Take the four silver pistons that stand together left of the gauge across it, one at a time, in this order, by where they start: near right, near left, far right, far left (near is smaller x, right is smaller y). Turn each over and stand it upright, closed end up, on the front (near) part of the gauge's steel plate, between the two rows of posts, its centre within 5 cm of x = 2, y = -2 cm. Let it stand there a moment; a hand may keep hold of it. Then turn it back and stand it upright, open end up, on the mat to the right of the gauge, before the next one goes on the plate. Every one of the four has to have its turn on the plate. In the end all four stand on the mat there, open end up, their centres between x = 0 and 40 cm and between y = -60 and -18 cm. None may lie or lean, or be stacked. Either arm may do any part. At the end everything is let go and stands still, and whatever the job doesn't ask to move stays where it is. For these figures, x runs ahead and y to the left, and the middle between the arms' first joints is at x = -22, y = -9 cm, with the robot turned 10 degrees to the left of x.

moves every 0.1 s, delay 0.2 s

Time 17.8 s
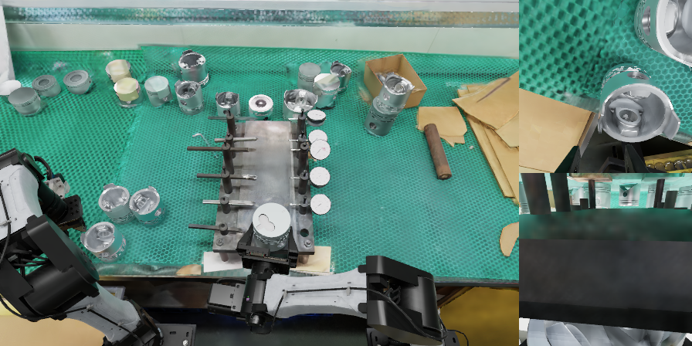C556 R504672332517506598401503517084 L384683331502600502592498539037

R501481499492500501490 L499503501501500501500
R501459499485501502490 L497505502
R501461498487500502490 L495516503503500502500
R502464495493499503490 L493527503503500503500
R504466493503498503490 L495537501
R503466494506498502490 L496539502502501502500
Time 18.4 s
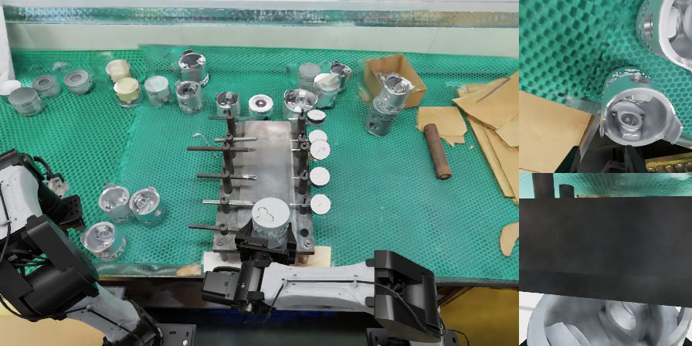C556 R504671334520523595402506519084 L384685331501600503592498539037

R501466494507497503490 L496536503502501502500
R501466494507497503490 L497535502
R502465494508498507490 L499527501501501501500
R503466494510499510490 L500521499500501500500
R513467492512502526490 L500513499
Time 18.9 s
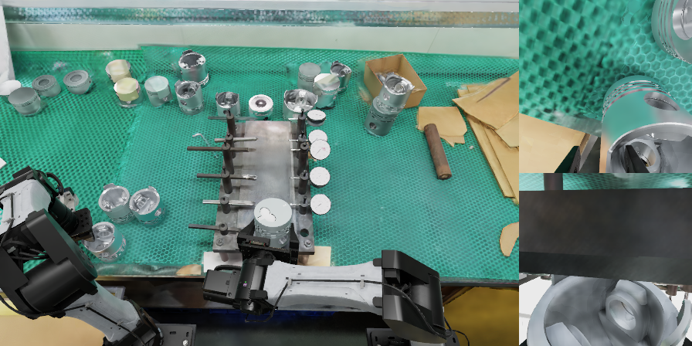C556 R505670332520528594402507519084 L384699330501600503592498540037

R521469490513505539490 L501509498
R538470491515509554490 L502506498
R548470495516513564490 L502505498
R562475502518518570490 L502505498500501500462
R569479508519522573490 L502505498500501500462
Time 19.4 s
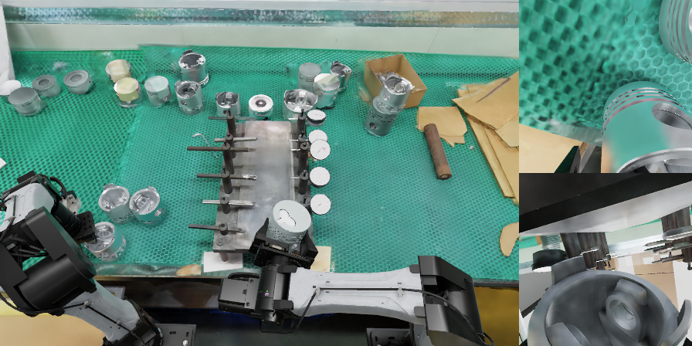C556 R514664328516528595406474524084 L384702330501600503592498540037

R574484512521526573490 L500504498499501500483
R577486515522528572490 L500504496499501500489
R576486514526531571490 L501504497499501500489
R576487513529533570490 L501504497499501500489
R575491516534538565490 L501503497
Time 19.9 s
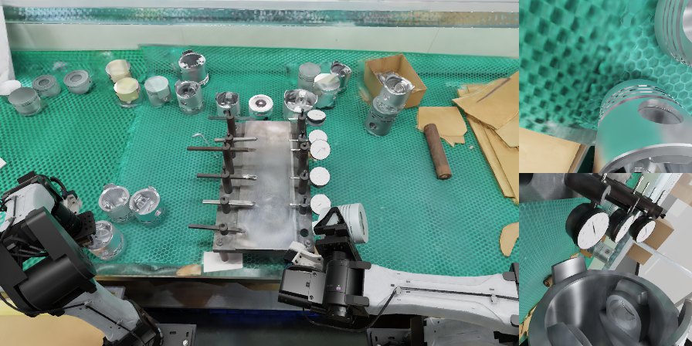C556 R545660328524528593466412535084 L384702330502600504592496540012

R576496519536542559490 L501503497
R576503524540547549490 L501503497
R575508529542551541490 L502502496
R573512533546552533490 L505494493497501498490
R570514536548552527490 L508486489495501497490
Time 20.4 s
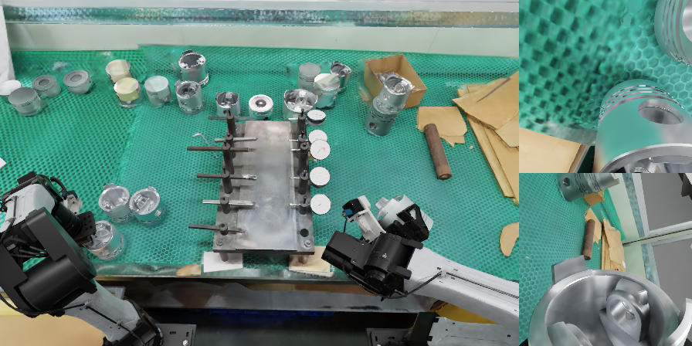C556 R580662333559526577544410497084 L384702330502600505592497540012

R570514538552550520490 L511465488495501496490
R569510540556548514490 L515445486495501495490
R569506543560544508490 L525429493504502496490
R570506544560541502490 L535422499513503497490
R563512538554534496490 L558423495520505495490
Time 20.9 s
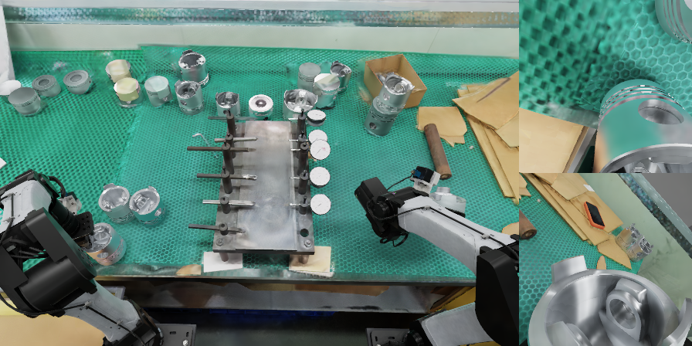C556 R613675341593525527537441428084 L386697327504600498592497540012

R554517533547528491490 L577427492524507490490
R536527522535517488490 L589433492526510486490
R523533515527510486490 L594440490525512483490
R512529511520505486490 L594444491524516480490
R509524509515503486490 L593444494525518479490
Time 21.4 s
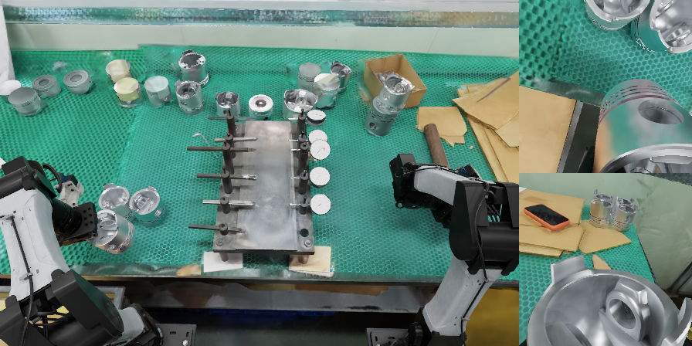C556 R635689350597525495499483401084 L404672324507598520594487530012

R507514507511502486490 L592448500525523477490
R507507505509501486490 L592449507526527476490
R506501503507501485490 L593458515523532472490
R506500502506501484490 L594465520521536470490
R505498501504500483490 L596473521517537467490
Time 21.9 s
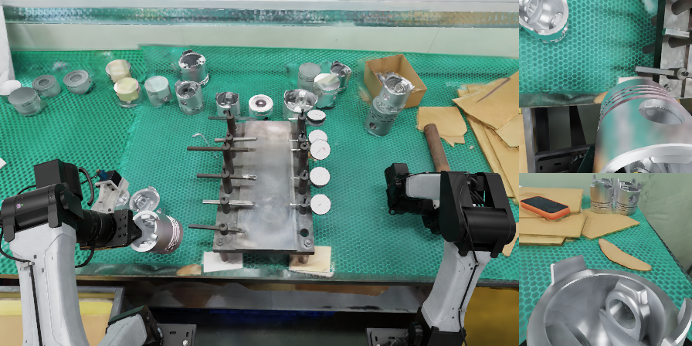C556 R636702352597525495496494400084 L435660320533589532594466497012

R503496501504500482490 L598478521512538465490
R503497501504500484490 L599479519508536463490
R502497501502500485490 L599476517506535462490
R503496501503500487514 L591474512503530463490
R503496501503500489511 L583473507500526464490
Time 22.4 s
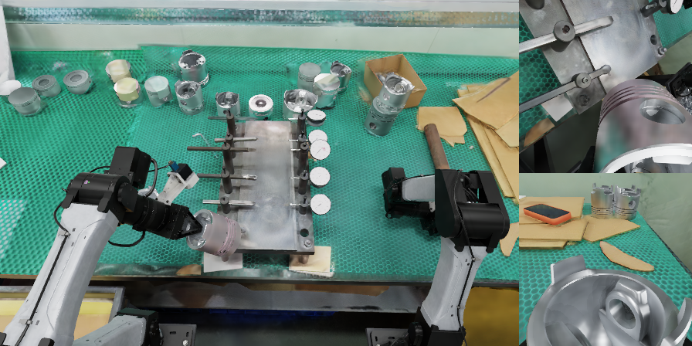C556 R636704352598518495496496400084 L467662324566574510570444456012

R502495500503500490511 L562472501499518469490
R500499498501500493500 L544471496498513473490
R493492497500498496500 L528467494500508477490
R487484497499496498500 L521465493500506480490
R479463492498492500500 L518465493500505481490
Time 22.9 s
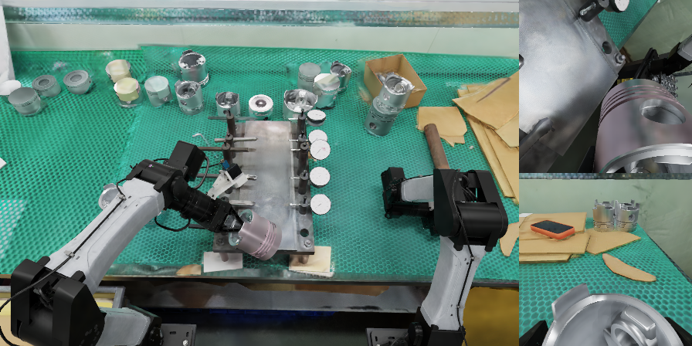C556 R637700353599509496496499400094 L488667326578561489547430446012

R472443488498490501500 L517465493500505482490
R461434479493484503500 L517465493500505482490
R453438473488479504500 L517466493500505483490
R436457463479469502500 L516467493500505483490
R424472462474460500500 L514469493500504485490
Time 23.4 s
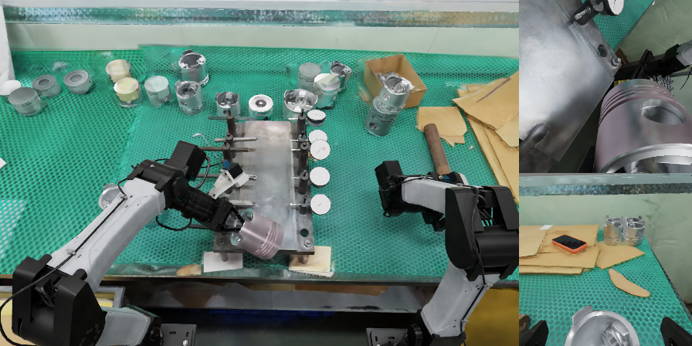C556 R626680350599509510510500400094 L489666326580558488544428446012

R414482462471452496500 L511472494500504487490
R412485462471447492500 L509477495501503489490
R412485461473445487500 L506482495500503491490
R414486460474444482500 L504488495500502494490
R415489458478446476500 L502493496499501496490
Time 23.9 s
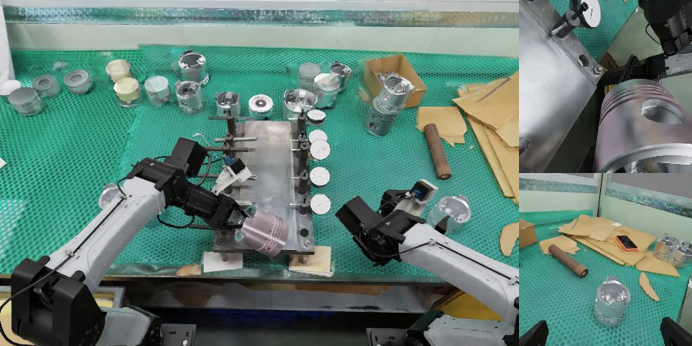C556 R590662338574515566567481428094 L492661326585551486536425445012

R415490457483447473500 L501498498
R413489455489452472500
R412490452493457471500 L500502500
R410490452497465471500 L499503500
R409492452500470471500 L499503500
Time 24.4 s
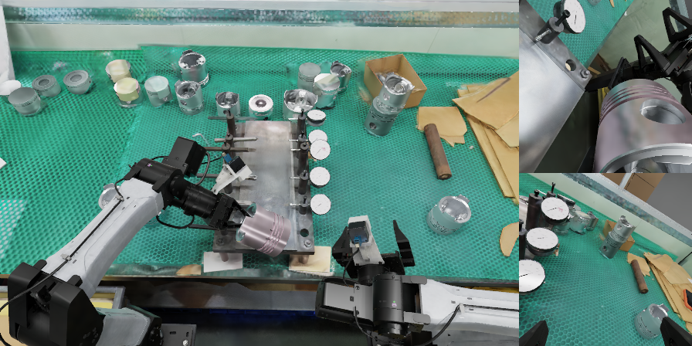C556 R551655321512519597586449499094 L493658324587546485531423445012

R410493462502480473500 L499503500
R411492470503487475500 L499503500
R416493487502495478500 L499503500
R424496498502499480500 L499503500
R448499505501501485500 L499503500
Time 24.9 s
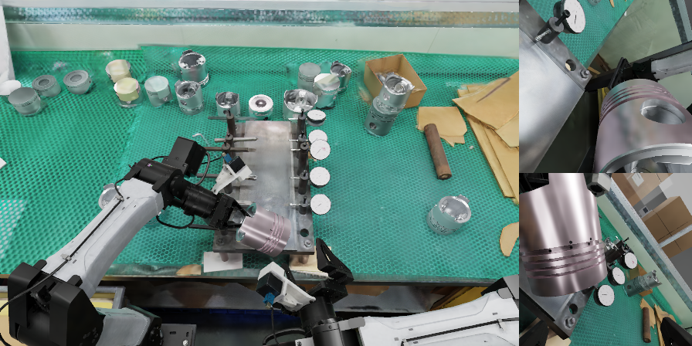C556 R513649306485519597560424525094 L493658324587546485531423445012

R467502506501502488500 L499503500
R485505504500501492500 L499503500
R492506501500500495500 L500502500
R496507501499500497500
R495507501
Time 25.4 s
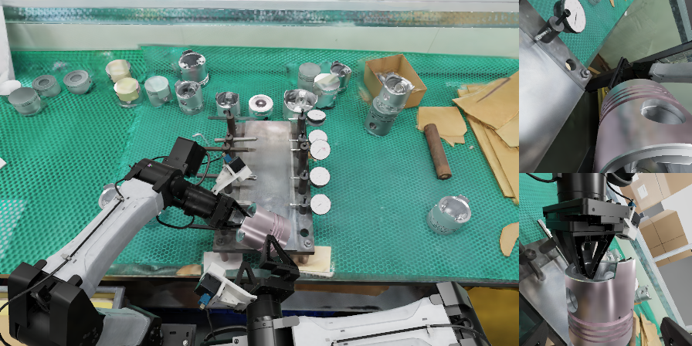C556 R496646307488520597548416523094 L493658324587546485531423445012

R495507501
R495507501
R495507501
R496507500
R497505499
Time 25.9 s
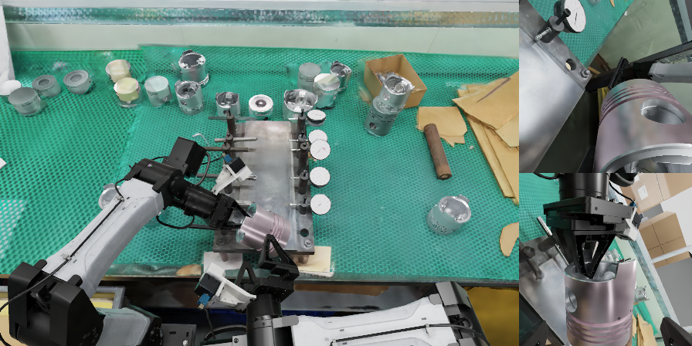C556 R496647307488520597546414523094 L493658324587546485531423445012

R498503499
R499502499
hold
hold
hold
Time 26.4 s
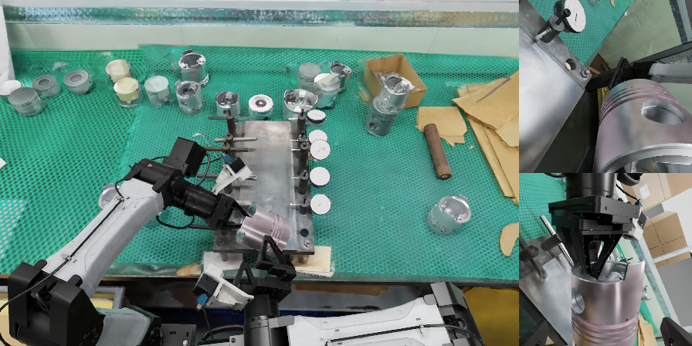C556 R495648307489521597546414523094 L493658324587546485531423445012

hold
R500500502
R500501505500502500500
R501503515501505500500
R503506524501508499500
R504508532501510498500
